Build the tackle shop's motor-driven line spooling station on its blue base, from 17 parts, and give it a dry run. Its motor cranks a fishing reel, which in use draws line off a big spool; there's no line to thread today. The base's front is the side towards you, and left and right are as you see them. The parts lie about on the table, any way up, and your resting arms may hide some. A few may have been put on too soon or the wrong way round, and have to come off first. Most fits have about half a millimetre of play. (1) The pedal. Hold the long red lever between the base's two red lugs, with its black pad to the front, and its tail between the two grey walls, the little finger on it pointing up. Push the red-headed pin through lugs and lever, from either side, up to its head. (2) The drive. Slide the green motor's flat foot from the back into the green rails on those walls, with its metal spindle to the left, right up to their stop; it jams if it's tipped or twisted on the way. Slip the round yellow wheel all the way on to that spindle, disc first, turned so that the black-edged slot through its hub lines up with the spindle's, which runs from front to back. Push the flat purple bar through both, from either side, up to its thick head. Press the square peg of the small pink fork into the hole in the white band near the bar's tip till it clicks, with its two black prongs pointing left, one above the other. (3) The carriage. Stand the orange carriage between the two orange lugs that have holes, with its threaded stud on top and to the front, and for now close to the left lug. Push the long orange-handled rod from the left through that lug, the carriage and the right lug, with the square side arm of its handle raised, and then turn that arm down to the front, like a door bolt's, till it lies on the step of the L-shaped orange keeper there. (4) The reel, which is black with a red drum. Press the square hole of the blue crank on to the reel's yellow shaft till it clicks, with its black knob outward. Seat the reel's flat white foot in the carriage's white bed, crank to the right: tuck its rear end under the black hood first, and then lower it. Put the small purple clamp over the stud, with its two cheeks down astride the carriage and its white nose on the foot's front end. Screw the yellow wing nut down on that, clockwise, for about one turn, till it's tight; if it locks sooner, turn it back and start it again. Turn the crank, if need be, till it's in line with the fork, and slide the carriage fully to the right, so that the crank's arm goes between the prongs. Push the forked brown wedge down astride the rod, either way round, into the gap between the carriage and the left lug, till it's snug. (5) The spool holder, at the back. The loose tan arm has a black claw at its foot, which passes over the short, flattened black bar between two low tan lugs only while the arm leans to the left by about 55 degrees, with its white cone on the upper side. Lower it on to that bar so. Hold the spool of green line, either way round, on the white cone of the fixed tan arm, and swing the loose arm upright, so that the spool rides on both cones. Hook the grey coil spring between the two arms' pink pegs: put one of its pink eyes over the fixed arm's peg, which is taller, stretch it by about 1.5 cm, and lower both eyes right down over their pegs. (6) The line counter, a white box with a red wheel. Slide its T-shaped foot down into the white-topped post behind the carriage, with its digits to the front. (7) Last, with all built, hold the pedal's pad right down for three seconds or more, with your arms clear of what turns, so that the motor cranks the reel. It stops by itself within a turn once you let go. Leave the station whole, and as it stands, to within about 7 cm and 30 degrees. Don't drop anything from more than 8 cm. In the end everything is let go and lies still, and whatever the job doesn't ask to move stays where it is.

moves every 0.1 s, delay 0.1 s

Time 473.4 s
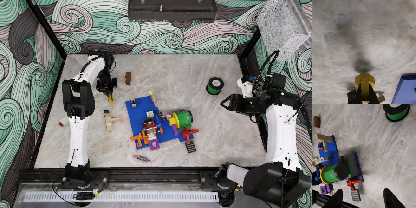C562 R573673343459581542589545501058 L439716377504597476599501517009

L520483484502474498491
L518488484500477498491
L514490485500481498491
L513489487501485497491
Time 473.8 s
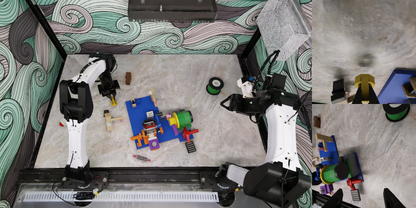C562 R573673343459581542589545501058 L443715371508597475591503540009

L511489490502488497491
L510489493503491497491
L509493497504494497491
L508496498504496497491
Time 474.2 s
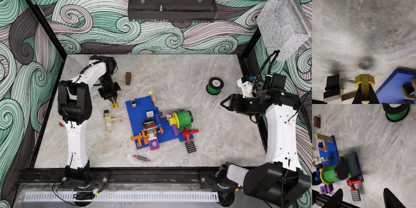C562 R573673343459581542589545501058 L445716368509596475588504548009

L507497499504497497491
L507496499503498497491
L506496498502498497491
L506496496501499497491
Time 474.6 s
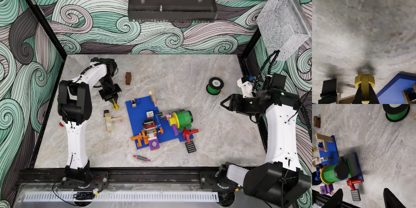C562 R573673343459581542589545501058 L445719369510597476587503549009

L506497495501499497491
L506495495
L506494496501499497491
L506492497501499497491
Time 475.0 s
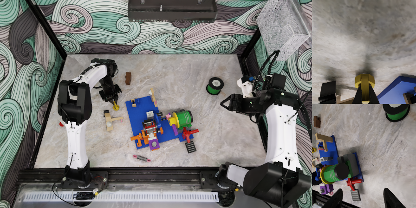C562 R573673343459581542589545501058 L445720368510597476587504549009

L506492497501499497491
L506492496
L505492497
L503492499
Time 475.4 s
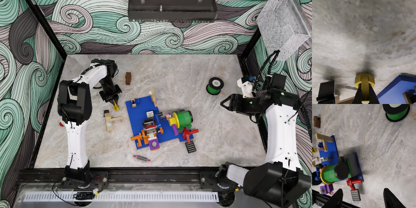C562 R573673343459581542589545501058 L445720367511596475587503549009

L502493501
L500497500
hold
hold
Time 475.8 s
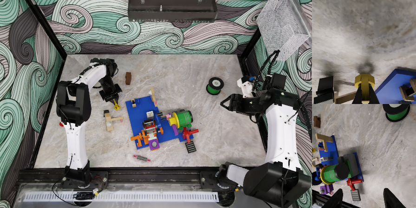C562 R573673343459581542589545501058 L446718367513597477587501550009

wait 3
L500503501
L501506501502500500491
L501509502
L501507502
L501505503
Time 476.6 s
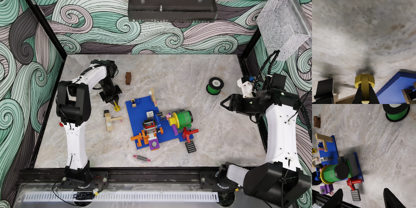C562 R573673343459581542589545501058 L446720367513597477586501550009

L501505501
L500504500
hold
L500502501
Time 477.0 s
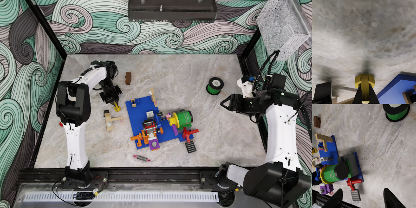C562 R573673343459581542589545501058 L446721367513597478586500550009

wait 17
L500501500500500500516
L499500500500500500516
L499500499500500500513
L499498497
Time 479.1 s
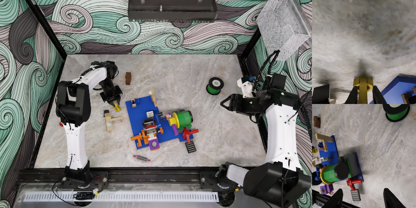C562 R573673343459581542589545501058 L447721368513597480586499550023

L498497495
L498496495497500501500
L496489493495500501500
L494482491494500501500
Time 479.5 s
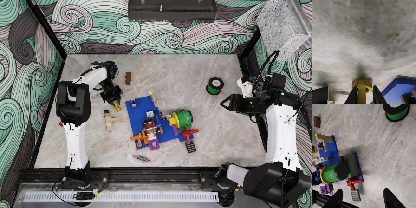C562 R573673343459581542589545501058 L447722368513597481587498550024

L494473498497500501500
L494468505500500501500
L497470507507499506508
L498473506514499510508
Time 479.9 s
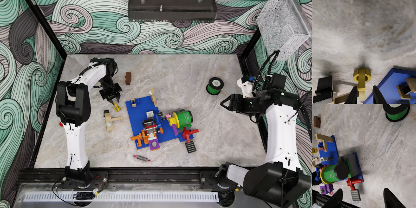C562 R573673343459581542589545501058 L447716369513597480587499550025

L500478498516498511508
L503481497516499510505
L502486502513498507500
L499492504510498504500
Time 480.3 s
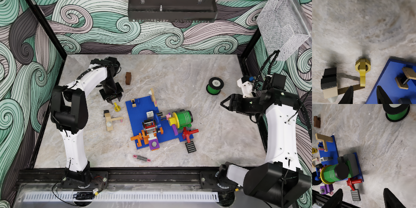C562 R573673343459581542589545501058 L448710366504600492587501549035

L498495502507498503500
L497494498505498503500
L498491498505499502500
L499490497505499502500
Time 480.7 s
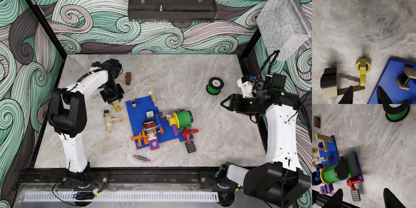C562 R573673343459581542589545501058 L448710365501600497587501549035

L500491499504499501500
L499493501504499501500
L498494503503499501500
L497494503503499501500
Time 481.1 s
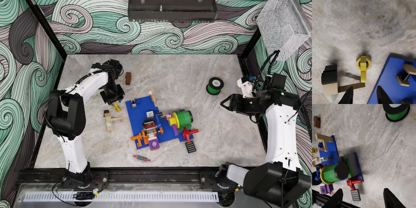C562 R573673343459581542589545501058 L448710364500600498587501549035

L498493503503499501500
L498493503
L498494502
L499496501
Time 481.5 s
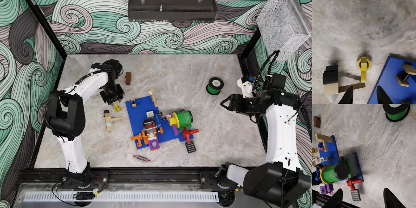C562 R573673343459581542589545501058 L448709365500600500587500550035

hold
hold
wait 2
L500507501
L500512503501500499500
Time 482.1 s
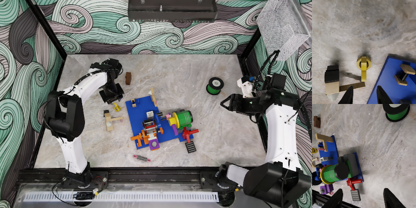C562 R573673343459581542589545501058 L448708365500600501587500550035

L499518503
L500522503
L501516503
L501516503
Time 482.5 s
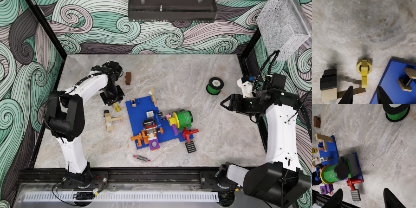C562 R573673343459581542589545501058 L448712365500600502587499550035

L501517503
L500517501
L500517500
L500518500497500500500
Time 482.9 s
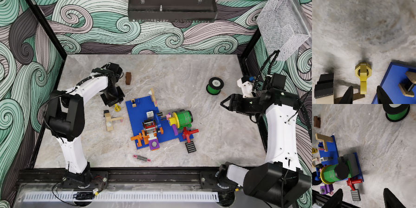C562 R573673343459581542589545501058 L448714365500600504587498550035

L500518499497500501500
L500518499497500501500
L499519497496500501500
L498519497496500501500
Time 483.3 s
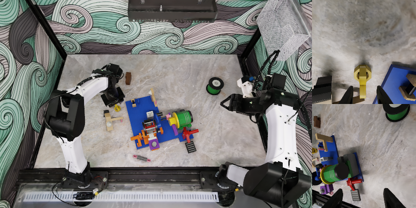C562 R573673343459581542589545501058 L448716365500600504587497550035

L499518497496500501500
L499516497496500501500
L499514497496500501500
L498514497496500501500
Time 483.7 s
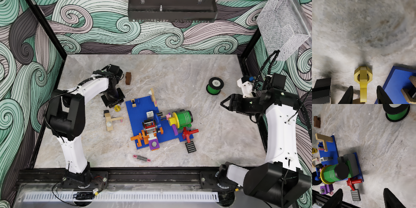C562 R573673343459581542589545501058 L448717365500600504587498550035

L498513497496500501500
L498513497496500501500
L499511497496500501500
L500506499
hold
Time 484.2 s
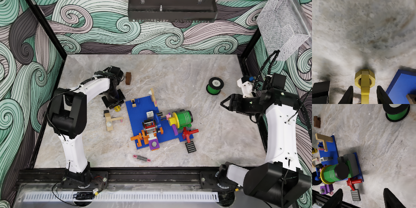C562 R573673343459581542589545501058 L448721364499600500587501550035

hold
L500498501
L500498501
L500498501
L500498501
L501498501
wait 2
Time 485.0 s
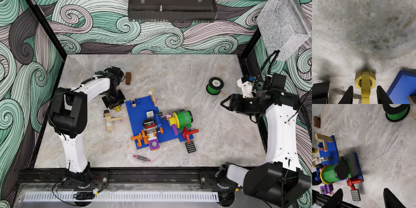C562 R573673343459581542589545501058 L448721364499600500587501550035

hold
L500500500500500499464
L499500500500500499464
L500500500501500499486
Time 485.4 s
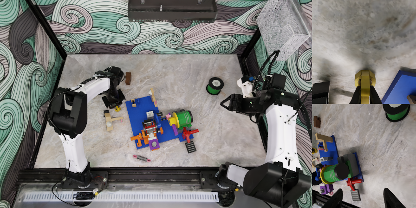C562 R573673343459581542589545501058 L448721364499600500587501550012

L500500500500500499491
L500500500500500499491
L500500500500500499491
L499492496498500500491
L497483492496500501491
L502470485496498500491
L509458480497497498491
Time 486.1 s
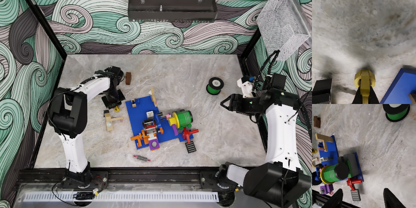C562 R573673343459581542589545501058 L447719363498600498587502550009

L516450465498495496491
L523444454499492494491
L524446442499491493491
L520455433496491493491
